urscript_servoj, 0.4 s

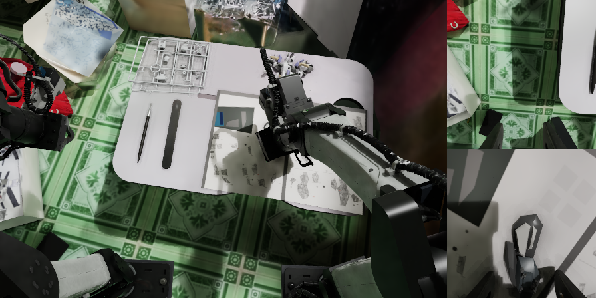R joints 20 96 54 -33 -1 -3, 310 -106 20, 23 10 -97, 39 -92 0, 56. L joints 29 87 68 -59 9 36, 279 350 119, 25 -3 -97, -12 -99 0, 37. Camera 57 -1 716, 32 2 -95, 3 -100 -1
servoj([0.3460, 1.6809, 0.9353, -0.5732, -0.0154, -0.0585]) # right
rq_move(103) # right
servoj([0.5141, 1.5218, 1.1863, -1.0312, 0.1495, 0.6230]) # left
rq_move(153) # left

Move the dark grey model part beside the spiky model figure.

servoj([0.3496, 1.7006, 0.9249, -0.5454, -0.0118, -0.0515]) # right
rq_move(99) # right
rq_move(149) # left
